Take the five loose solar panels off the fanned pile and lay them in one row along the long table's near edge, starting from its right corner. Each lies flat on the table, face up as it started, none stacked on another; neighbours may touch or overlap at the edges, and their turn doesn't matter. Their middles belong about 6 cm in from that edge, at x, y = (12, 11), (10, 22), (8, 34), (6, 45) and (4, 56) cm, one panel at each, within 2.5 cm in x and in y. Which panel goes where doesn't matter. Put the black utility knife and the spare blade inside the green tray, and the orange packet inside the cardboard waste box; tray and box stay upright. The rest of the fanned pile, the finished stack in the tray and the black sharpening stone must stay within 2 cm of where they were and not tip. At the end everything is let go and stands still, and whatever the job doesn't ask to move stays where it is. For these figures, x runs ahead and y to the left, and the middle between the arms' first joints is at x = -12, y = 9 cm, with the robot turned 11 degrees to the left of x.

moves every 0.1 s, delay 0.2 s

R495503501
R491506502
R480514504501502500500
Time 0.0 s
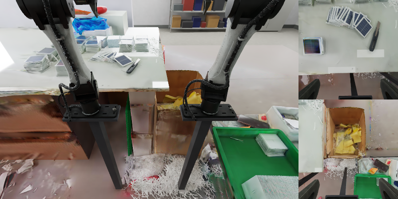C540 R572526421500588548600499501094 L437528422503589545600497500094

R473517506503504500500
R469517507505506500500
R470513508507509499500
R471512510508510499495
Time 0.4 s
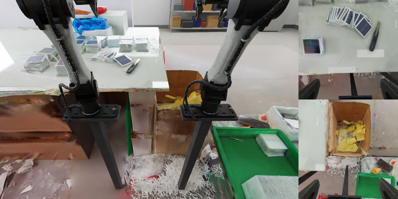C540 R564533422498590544600500505094 L437528422503589545600497500094

R472513511508511500495
R473514512508512500500
R473514512509512500500
R472514513509511500500
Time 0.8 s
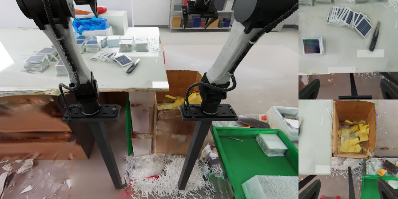C540 R552541423500589545600499503090 L437528422503589545600497500094

R472515514508512500500
R472516515508512501500
R470520515506511500500
R470522514506511500495
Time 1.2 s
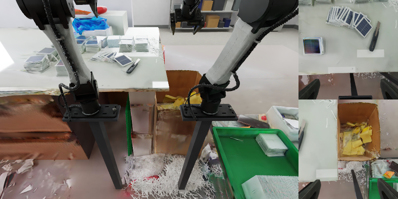C540 R541547425502587549600498499090 L437528422503589545600497500094

R470521515506511500495
R470521514506511500495
R470521514506510500500
R469522513506510500500
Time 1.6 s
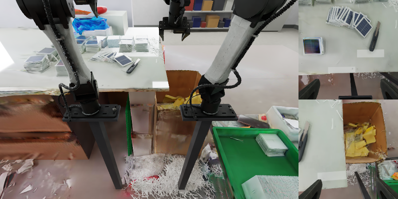C540 R530555428505586550600498494085 L437528422503589545600497500094

R470522513506510500500
R469522513506510500500
R469522513506509500500
R468520513506509500500
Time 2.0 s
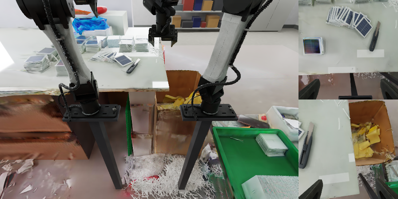C540 R519563430507586551599498489083 L437528422503589545600497500094

R466517514507509501500
R465513516508509501495
R463512517509508502495
R464512516508508501500
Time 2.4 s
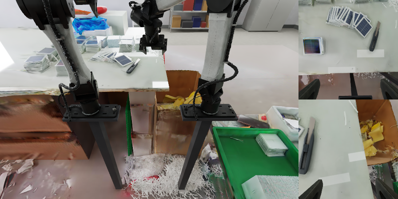C540 R508574432511585551599496485082 L437528422503589545600497500094

R464514515508508501500
R464515514507508501500
R465516513507508500500
R466516513507508500495
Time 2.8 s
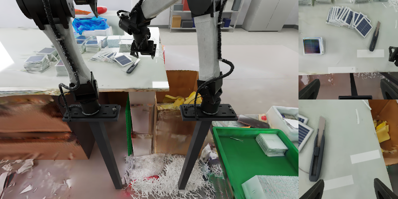C540 R497581435513584553598497481079 L437528422503589545600497500094

R470515512507507500495
R478510509506506499500
R483507508505506499500
R485505507505505499500
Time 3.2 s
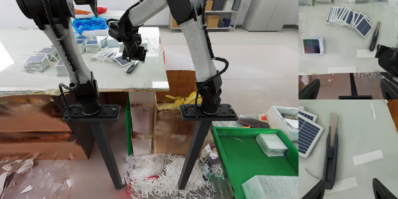C540 R485588438514583555597499477075 L437528422503589545600497500094

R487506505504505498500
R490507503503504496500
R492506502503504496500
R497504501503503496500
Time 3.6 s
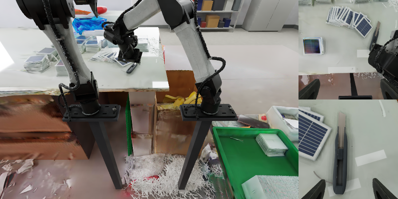C540 R479591440513581556597502474075 L437528422503589545600497500094

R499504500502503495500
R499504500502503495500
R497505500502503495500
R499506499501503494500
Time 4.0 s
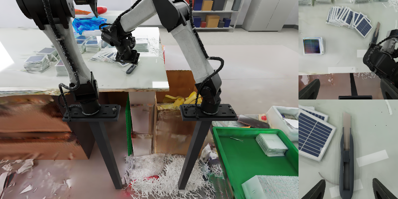C540 R476592441513581557596504473075 L437528422503589545600497500094

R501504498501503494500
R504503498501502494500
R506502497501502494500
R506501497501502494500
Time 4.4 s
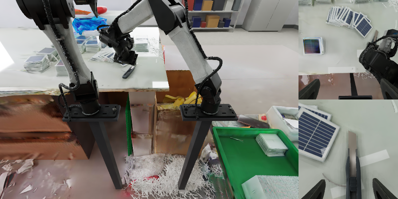C540 R474593442514581558596504472075 L437528422503589545600497500094

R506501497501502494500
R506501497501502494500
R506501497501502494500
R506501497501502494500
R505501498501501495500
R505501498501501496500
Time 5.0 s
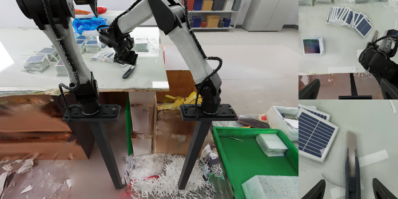C540 R474593442515580558596503471075 L437528422503589545600497500094

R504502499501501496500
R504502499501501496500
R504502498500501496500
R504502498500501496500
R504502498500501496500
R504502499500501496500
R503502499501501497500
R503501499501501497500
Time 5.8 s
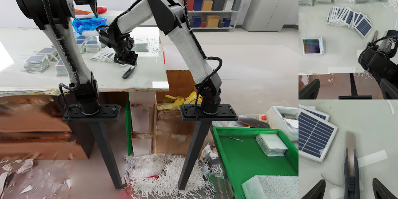C540 R475593442516580558596502471075 L437528422503589545600497500094

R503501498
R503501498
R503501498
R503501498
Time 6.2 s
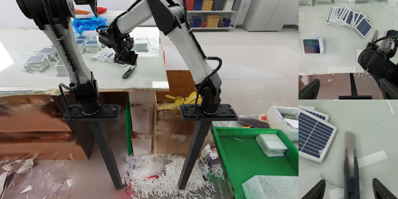C540 R475593442517580558595502470075 L437528422503589545600497500094

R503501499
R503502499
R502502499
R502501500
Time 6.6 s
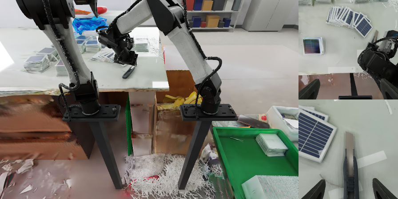C540 R475593441517579559595501470075 L437528422503589545600497500094

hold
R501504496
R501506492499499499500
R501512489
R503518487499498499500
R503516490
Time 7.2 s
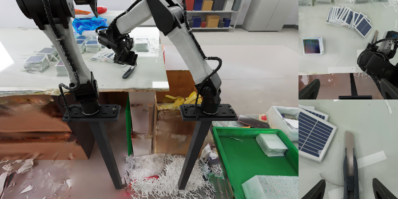C540 R475594441518579559596500470075 L437528422503589545600497500094

R501514495
R497510500502500503500
R498511501
R499513500
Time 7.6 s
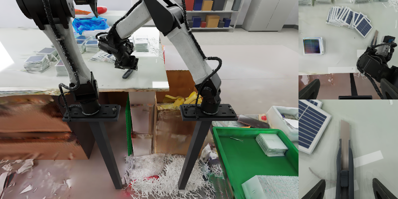C540 R476598437519580557596497472075 L437528422503589545600497500094

R500512500
R500514500
R501515499
R501517499
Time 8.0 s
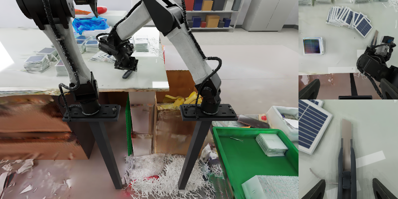C540 R476600438518579558596499472075 L437528422503589545600497500094

R502514499
R501511499
R501508499
R501507499500500500491
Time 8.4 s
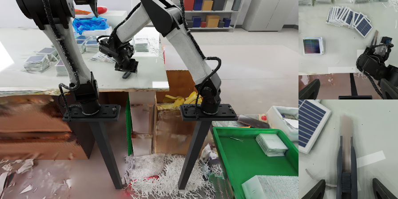C540 R476602438518579558596499472075 L437528422503589545600497500094

R502507499500500500491
R502507499500500500482
R502507499500500500482
R502507499500500500482
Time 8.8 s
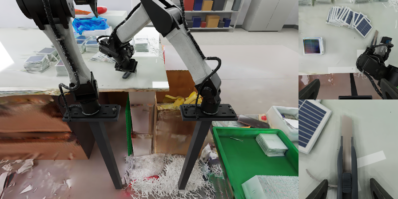C540 R475602438518579558596499472063 L437528422503589545600497500094

R502507499500500500482
R502507498500500499482
R502506498499500499482
R502506497498500499482
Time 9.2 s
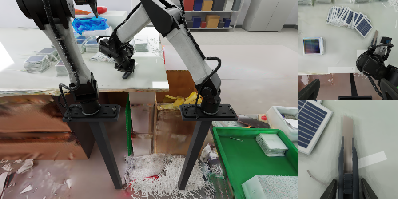C540 R475602438517578560596501472035 L437528422503589545600497500094

R502506497498500499482
R503506497498500499491
R502507497498500499491
R502506497498500499491
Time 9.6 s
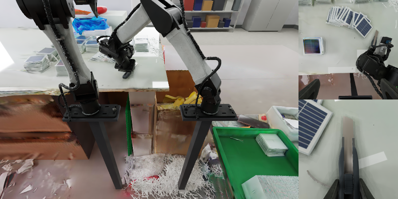C540 R475602438517578560596501472031 L437528422503589545600497500094

R503507497
R503507497
R503507497
R503506497
R503507497
R502506497
R503507497
R503506497
R502506497
R503507497
R502506497
R502506497
R502506497
R502506497
R502506497
R502506497
R502506497
R502506497
R502506497
R502506497
R501500496498499499505
R501494495
R499473490
R497452485
